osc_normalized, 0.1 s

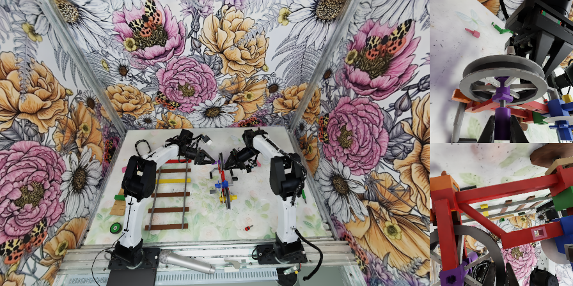R 361 -91 132, -22 78 -58, -97 -12 20, 10. L 401 -23 129, -19 -91 -37, -80 -8 60, 15. Camera -98 -26 885, 63 -1 -77, -3 -100 0

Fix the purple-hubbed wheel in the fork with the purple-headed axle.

[-0.003, 0.013, 0.006, 0.018, 0.005, 0.005, 1.00, -0.006, 0.001, 0.000, 0.012, -0.001, -0.026, 1.00]
